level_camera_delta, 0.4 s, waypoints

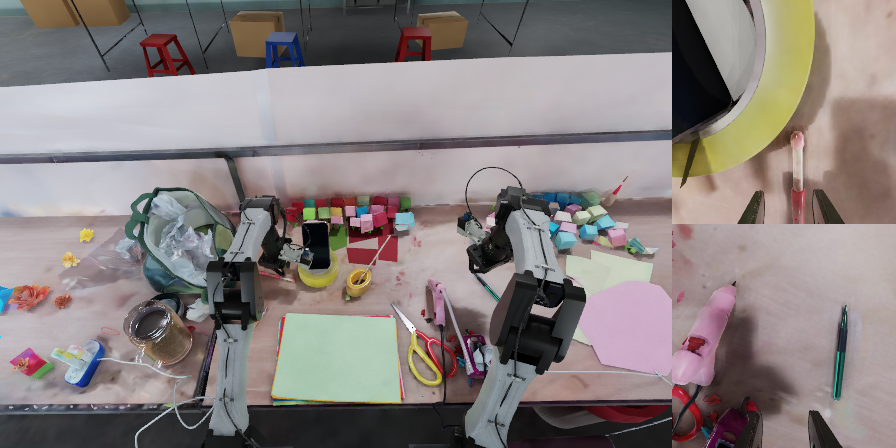R 350 714 484, -7 99 14, 90 0 43, 30. L -174 816 554, 17 98 -7, -30 -2 -95, 31. Camera 860, -2 74 67, 100 2 0

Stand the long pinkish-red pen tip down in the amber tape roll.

R500501500500500500501 L497508490500497501499
